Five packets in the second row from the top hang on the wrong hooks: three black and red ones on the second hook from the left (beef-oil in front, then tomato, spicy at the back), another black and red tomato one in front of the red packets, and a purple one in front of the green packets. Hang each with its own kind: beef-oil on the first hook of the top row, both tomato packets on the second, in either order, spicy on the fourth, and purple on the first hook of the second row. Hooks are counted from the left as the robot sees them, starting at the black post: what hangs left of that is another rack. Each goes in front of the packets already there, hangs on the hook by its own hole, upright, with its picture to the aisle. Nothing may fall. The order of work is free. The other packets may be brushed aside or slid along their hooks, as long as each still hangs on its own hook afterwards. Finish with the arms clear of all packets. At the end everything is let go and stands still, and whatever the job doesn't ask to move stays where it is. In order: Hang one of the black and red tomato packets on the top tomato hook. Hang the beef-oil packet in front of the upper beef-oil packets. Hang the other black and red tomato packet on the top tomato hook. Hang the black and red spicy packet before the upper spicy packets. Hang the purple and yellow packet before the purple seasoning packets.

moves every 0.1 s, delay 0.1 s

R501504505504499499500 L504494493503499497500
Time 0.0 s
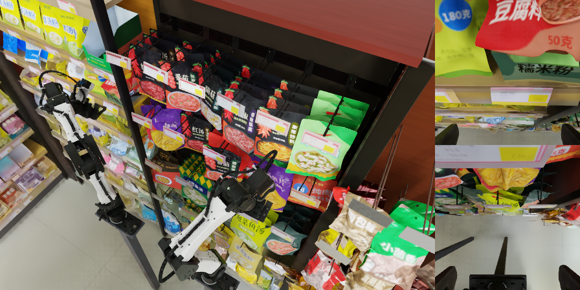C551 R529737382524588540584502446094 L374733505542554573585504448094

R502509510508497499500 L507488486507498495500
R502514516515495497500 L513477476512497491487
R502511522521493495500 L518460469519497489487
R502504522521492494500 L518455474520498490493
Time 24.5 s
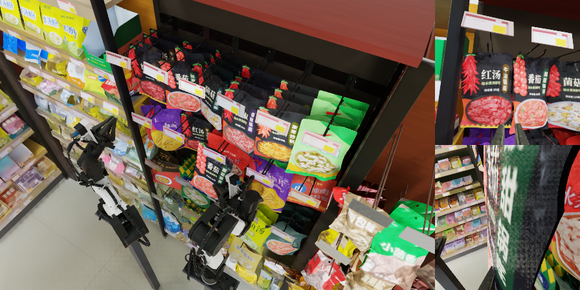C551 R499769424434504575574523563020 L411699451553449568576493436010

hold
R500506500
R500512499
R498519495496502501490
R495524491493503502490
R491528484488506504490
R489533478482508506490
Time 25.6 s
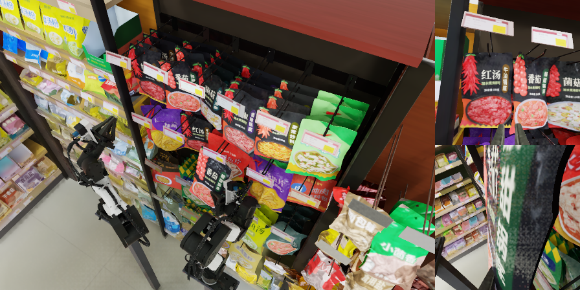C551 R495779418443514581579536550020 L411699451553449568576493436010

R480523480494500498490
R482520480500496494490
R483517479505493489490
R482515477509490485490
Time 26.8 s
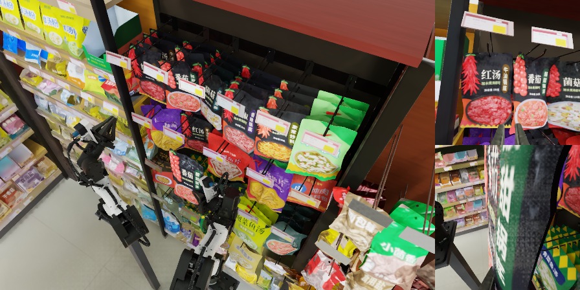C551 R476764417431520569572514568020 L411699451553449568576493436010

R475458511490501505490
R475457511492502504490
R474457511493503504490
R474458512494504504490
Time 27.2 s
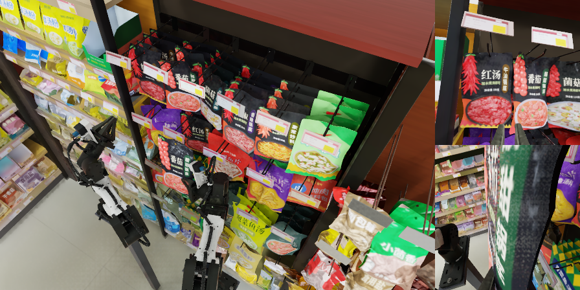C551 R467748421428520566569519569020 L411699451553449568576493436010

R474459515495505505490
R475460518496506505490
R475459522498507505490
R475457524500507505490
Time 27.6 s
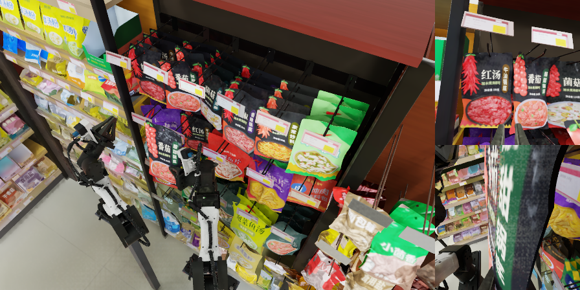C551 R456735425427519565568525569020 L411699451553449568576493436010

R478456531503508506490
R482457536505508506490
R489463539507507506490
R495465537509506505490
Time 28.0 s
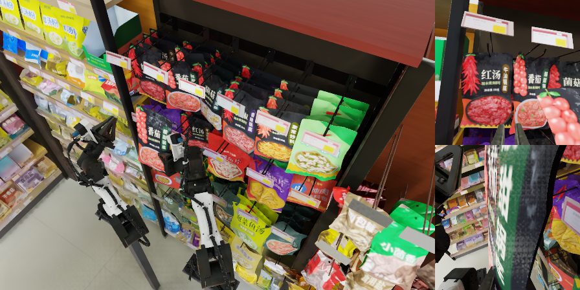C551 R449726435428518567569529566020 L411699451553449568576493436010

R498467531510505505490
R498466524511504505490
R499468517512503504490
R499470515512502504490
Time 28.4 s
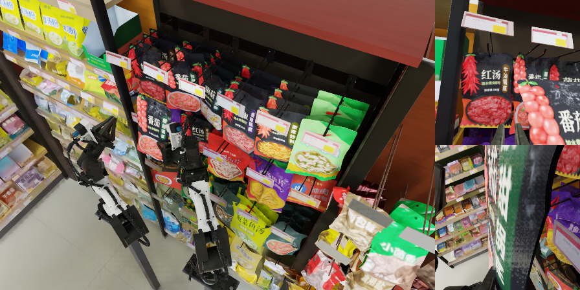C551 R448723443430515570570530564020 L411699451553449568576493436010

R500472514511502503490
R500473514511502503490
R500473512510502503490
R500473511510502503490
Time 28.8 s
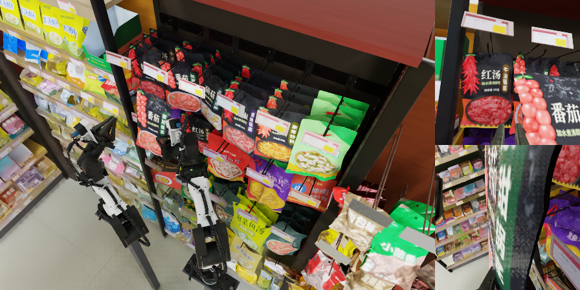C551 R447721446430513570570530565020 L411699451553449568576493436010

R500473512510502503490
R500475511511502503490
R501477509510502502490
R501479506509501502490
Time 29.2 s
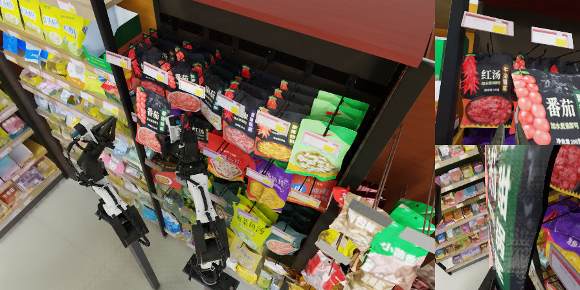C551 R447720448430512570570529565020 L411699451553449568576493436010

R502478505509501502490
R502479504509502502490
R502479503509502502490
R502480503509502502490
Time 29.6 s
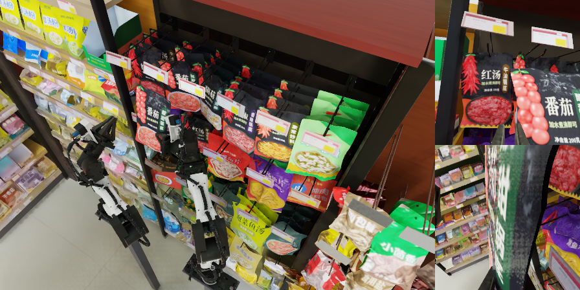C551 R447719449430511570570529565020 L411699451553449568576493436010

R502481503508501502490
R502485503506501501490
R502490502504501501490
R501497502
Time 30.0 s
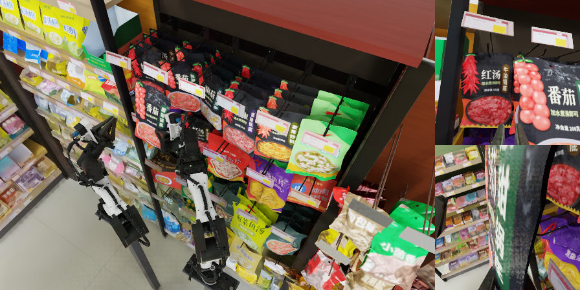C551 R447713449430504571570525567020 L411699451553449568576493436010

R501503501
R501505501
R500506501
R500506501
R500505501
R500505500
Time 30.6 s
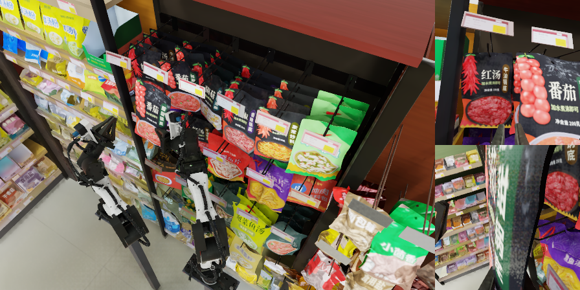C551 R447713450430504572570525567020 L411699451553449568576493436010

R500504500
R500504500
R500504499
R500500503499500502490
R500496506499500505490
R500488511500500508490
R501479514502500510490
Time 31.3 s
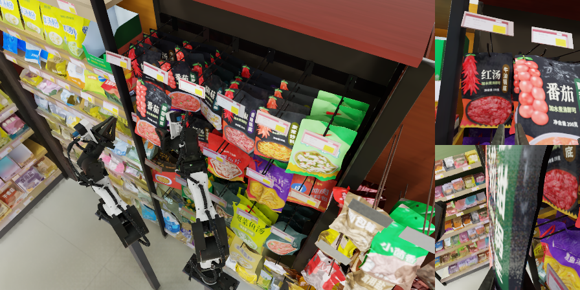C551 R447714451431504572570529566020 L411699451553449568576493436010

R501471510504500509490
R501462505506500507490
R500458500507499504490
R500458499506499503490
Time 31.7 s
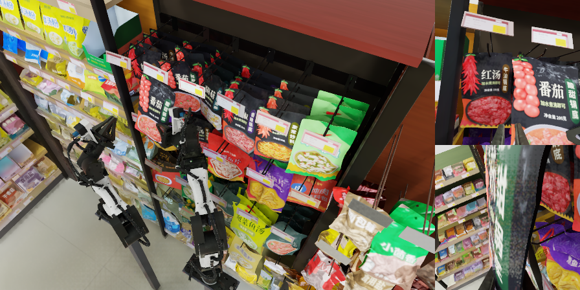C551 R448709455431499573568533565020 L411699451553449568576493436010

R501468501504499501490
R502479503
R502492505
R502499505497498499490
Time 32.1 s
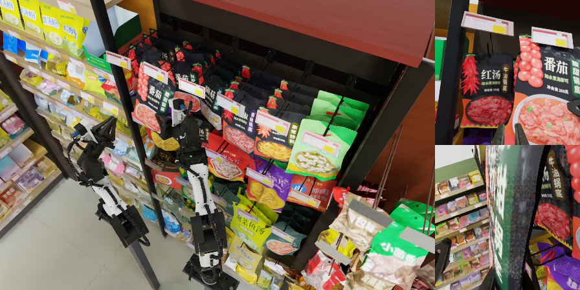C551 R449700456433494574569530566020 L411699451553449568576493436010

R500501502497498499490
R498500499498497500490
R497497497499497500490
R497497496499497500490
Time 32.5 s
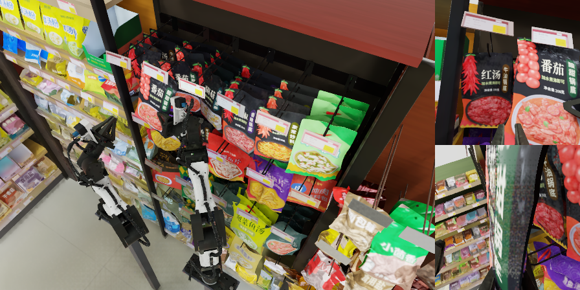C551 R450701458433495574569531565020 L411699451553449568576493436010

R497497497499497500490
R497497497499497500490
R497497497
R498498497
R498500498
R498500498
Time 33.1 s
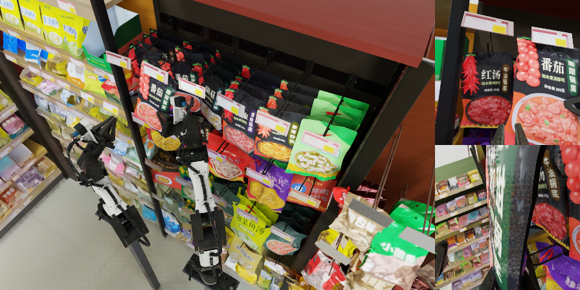C551 R450700457431496573568532566020 L411699451553449568576493436010

hold
hold
hold
hold
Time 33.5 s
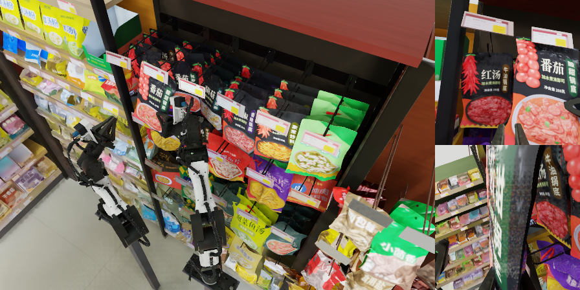C551 R450700457431496573568532566020 L411699451553449568576493436010

R500499500500501500490
R501499501499501501490
R502501503
R502502504498502501490
R503505505
R503508506
R504510507
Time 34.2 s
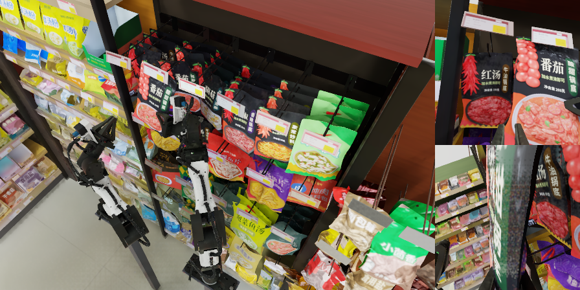C551 R450700457431496573568533566020 L411699451553449568576493436010

R504512508
R504511508
R505512508500501501490
R505512509
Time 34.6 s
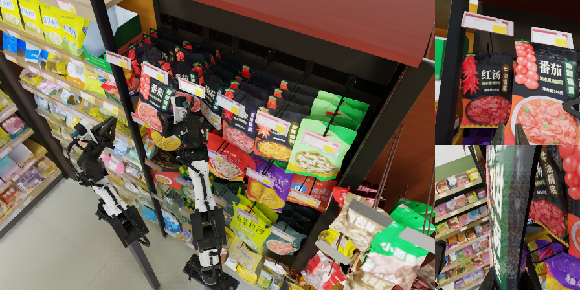C551 R450702458432497573568534565020 L411699451553449568576493436010

R505511509
R504512509501500501490
R504512509
R504511507
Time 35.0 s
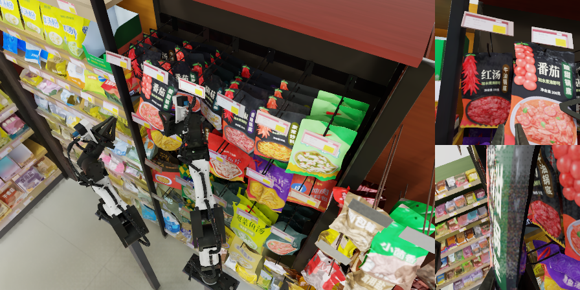C551 R451702460432496573568534565020 L411699451553449568576493436010

R503510506
R503508504
R502508504
R502508504
R503508504
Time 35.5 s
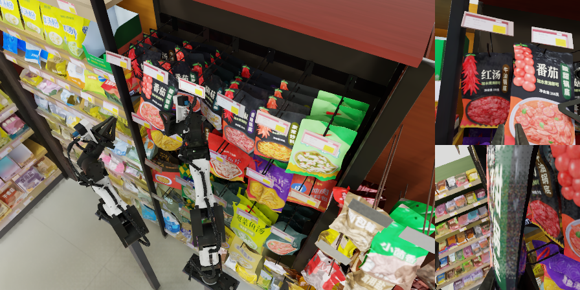C551 R452703461432496573568534565020 L411699451553449568576493436010

R502508503
R502507502
R500504501
hold
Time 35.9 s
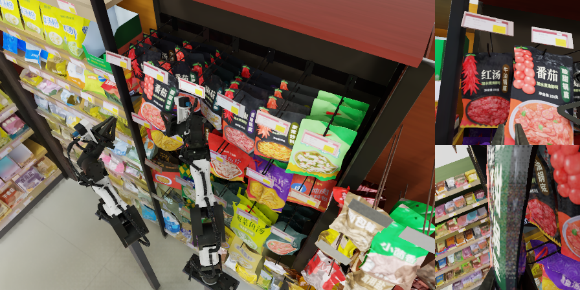C551 R452704461432495573568534565020 L411699451553449568576493436010

hold
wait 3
R502501500499499498490
R505500500498498497490
R509499499496497495490
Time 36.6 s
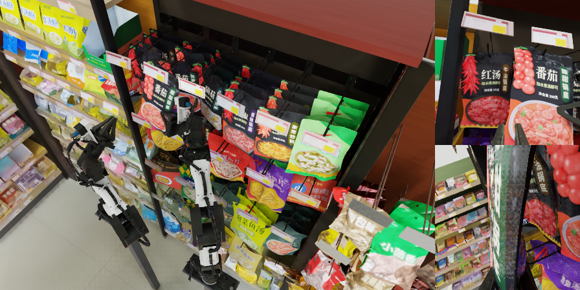C551 R453704462432495573568534565020 L411699451553449568576493436010

R512497499495496493490
R513496501494496492490
R514496502494497492490
R513498507496498492490
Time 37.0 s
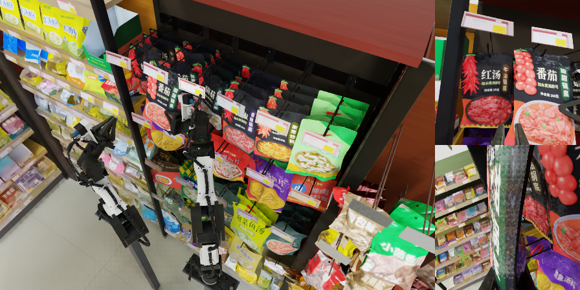C551 R457704463430501572568533565020 L411699451553449568576493436010

R512500510497500493490
R512502513501500493490
R512504515503500493490
R513504516507500492490
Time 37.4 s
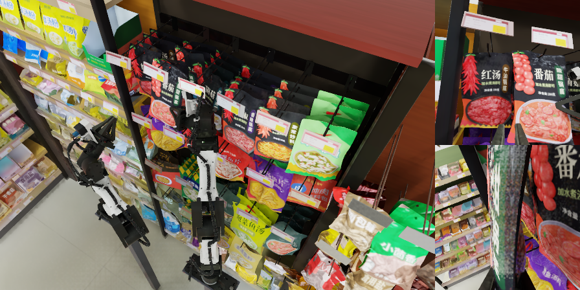C551 R462705467431505572570529565020 L411699451553449568576493436010

R513501517509499492490
R512501518510500492490
R512501519509500492490
R508500512507500494490
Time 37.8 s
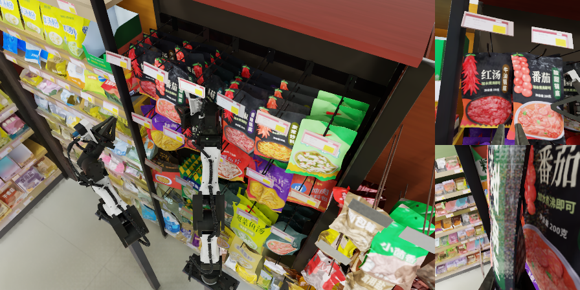C551 R465706473431503572571517568019 L411699451553449568576493436010

R504499506504500496490
R501498501
R500498499
R500498499500500499514
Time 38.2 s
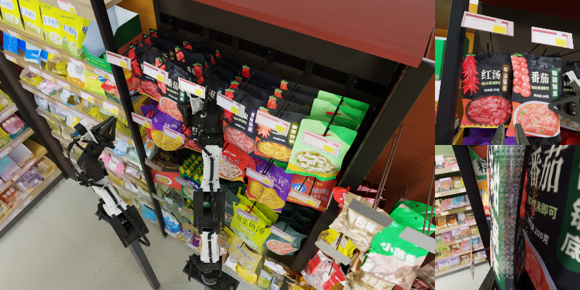C551 R466706474431502572572514568020 L411699451553449568576493436010

hold
hold
R500499499500500499489
R500499499500500499489
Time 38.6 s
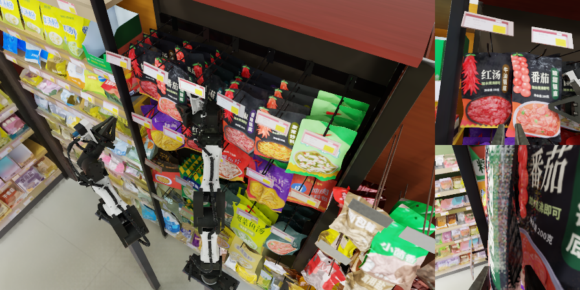C551 R466706474431502572572513568027 L411699451553449568576493436010

R500500499500500499494
hold
hold
hold
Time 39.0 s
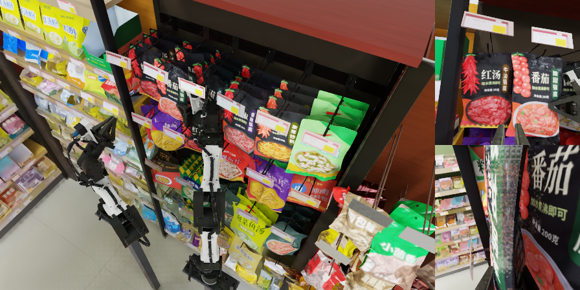C551 R466706474431502572572512568024 L411699451553449568576493436010

R501500498499501499514
R502500497499501499514
R510500489500503499510
R518500481500506498500
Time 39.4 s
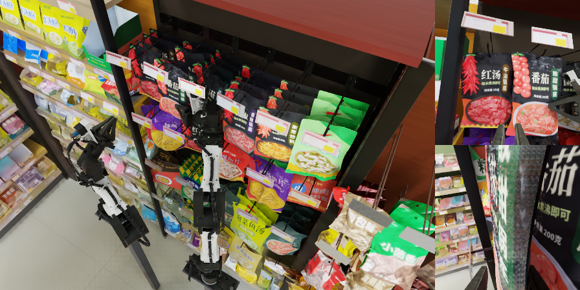C551 R468706473432502573573511568038 L411699451553449568576493436010

R525500472500509497500
R526500466501510497500
R517503461500514497500
R509509458499518497500
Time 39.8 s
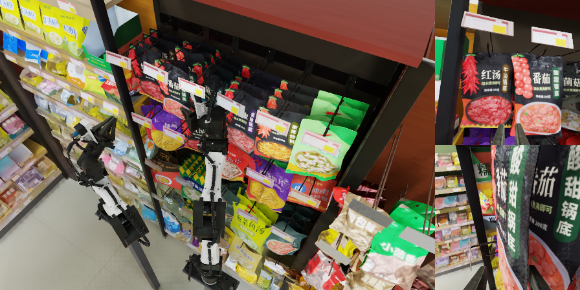C551 R474702464437500578578505563038 L411699451553449568576493436010

R505512468498517498500
R501513468497518498500
R501517469496520498500
R501523474494519499500
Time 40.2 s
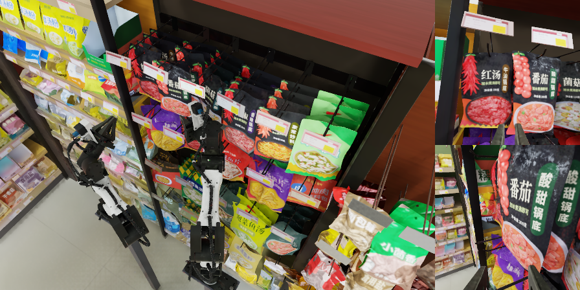C551 R472700451449498586586501551038 L411699451553449568576493436010

R501532477495518499500
R501543482496518499500
R500551486496516499500
R499549489499515500508
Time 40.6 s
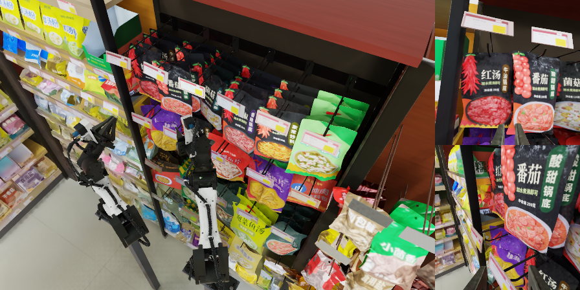C551 R468712442460503592592501540040 L411699451553449568576493436010

R502541491503515500508
R501539489505514501500
R504524493506512501500
R507523496506512501500
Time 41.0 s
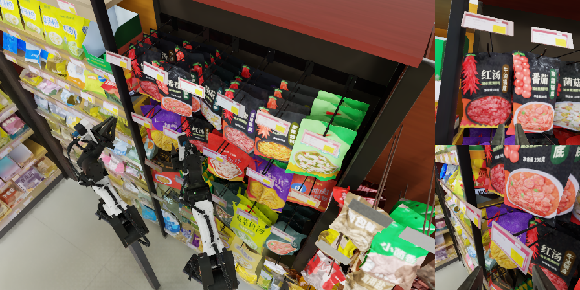C551 R466725439467505594594500533046 L411699451553449568576493436010

R509526498506513502500
R507538497505513502500
R506530497504510501500
R509527501504511502509
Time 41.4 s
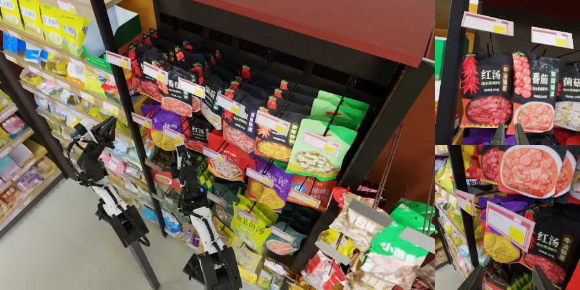C551 R466736438475503597597498525046 L411699451553449568576493436010

R511528505504512502509
R511543506502512502505
R509538505500510501500
R511535504501510501505
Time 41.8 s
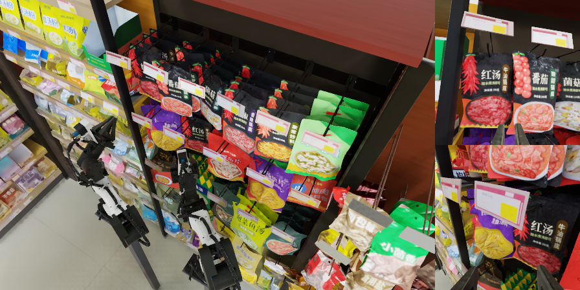C551 R468747440484503599599498516055 L411699451553449568576493436010

R512530504503511502500
R513540505502511502500
R513545504500511502500
R513537502502510503500
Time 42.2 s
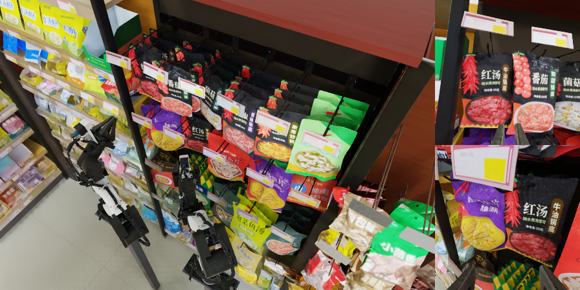C551 R471758443492504600600497508059 L411699451553449568576493436010

R513526500504509503500
R512519499504508504500
R510513497504507504500
R510512496503506503506
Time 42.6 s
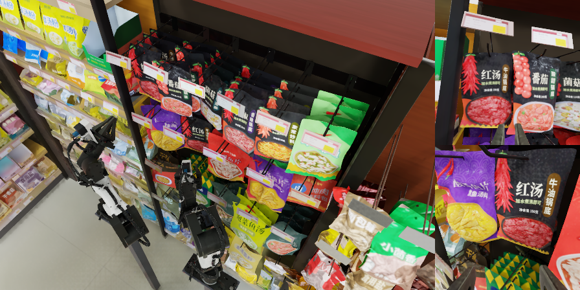C551 R473766445498503600600498502059 L411699451553449568576493436010

R509514495501505503506
R508516495500505502500
R509517495499505502500
R509518494499505502500
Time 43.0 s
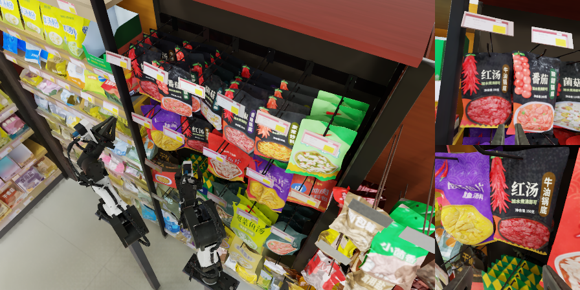C551 R474767446501500600600498499065 L411699451553449568576493436010

R508519494498504502500
R508519493498504502500
R507516493498504502500
R507513493498503502500
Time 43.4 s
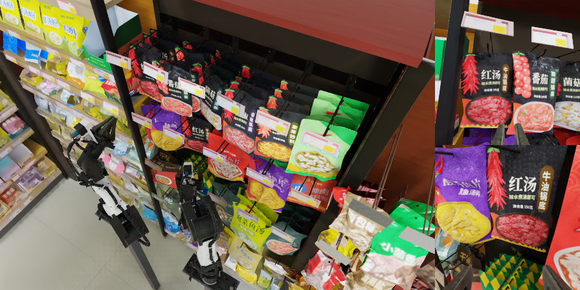C551 R475770446502500600600498498065 L411699451553449568576493436010

R507511493498503502500
R506512492498502502500
R506512492497502502500
R506513492497502502500
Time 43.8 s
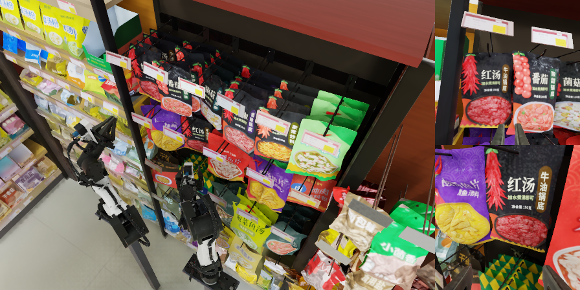C551 R475770446503499600600499497065 L411699451553449568576493436010

R505511494497502501500
R503506497
R501503499
hold
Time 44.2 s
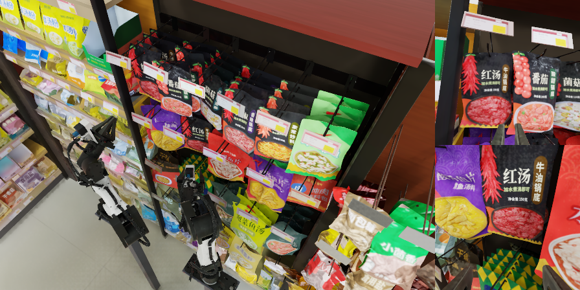C551 R476772444505502600600500495065 L411699451553449568576493436010

hold
hold
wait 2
R502502505500497500500
R504504510500493500500
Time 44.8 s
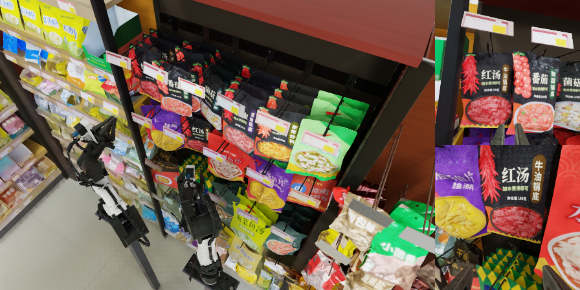C551 R476773444505502600600500495065 L411699451553449568576493436010

R508507518500487500506
R509506524501482500506
R506503529502477501507
R500497533505472502500
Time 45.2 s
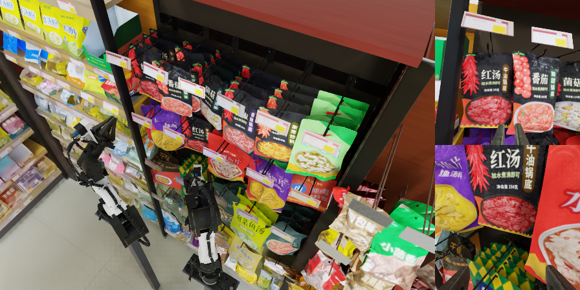C551 R485780449499507600600500501072 L411699451553449568576493436010

R498493535506469502506
R498495534506468501505
R492493522505474501500
R492493519504475500500
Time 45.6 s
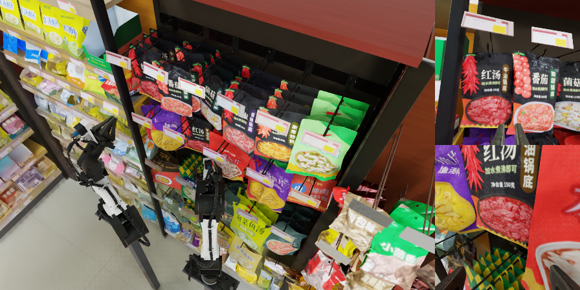C551 R490781460479505598598502521078 L411699451553449568576493436010

R493493517503477500500
R496494517503481500500
R502498516501484500500
R502501513499486500500
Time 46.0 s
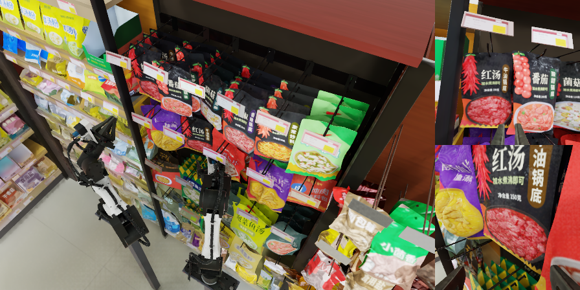C551 R489779465464500593593501536078 L411699451553449568576493436010

R502502513498487500500
R503502511498489500500
R502503509497491500500
R503503509497492500500
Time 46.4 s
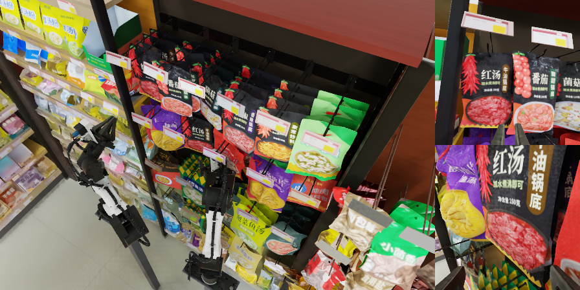C551 R490779468455499589589500545078 L411699451553449568576493436010

R505504510497493500500
R507504512497493500500
R508505511497494500500
R507506509496496500500
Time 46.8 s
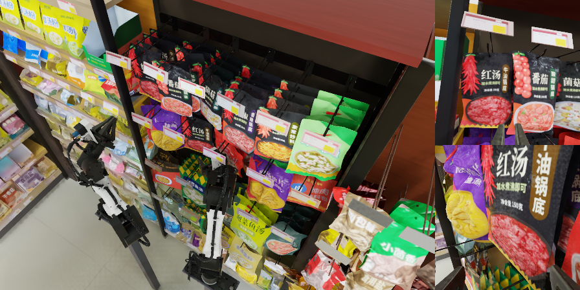C551 R490778470450499587587500550078 L411699451553449568576493436010

R506506506496497500500
R505505505496498500500
R506505505496498500500
R507504506497499500500
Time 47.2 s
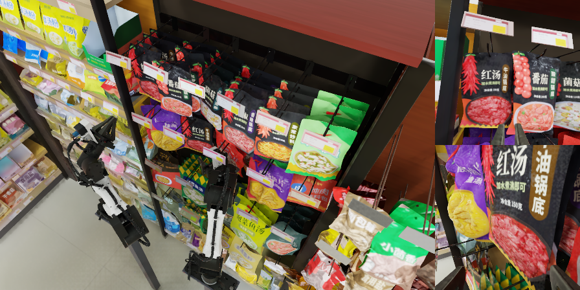C551 R490779470448499585585501552078 L411699451553449568576493436010

R506504505
R505504503
R502504501
R501504501
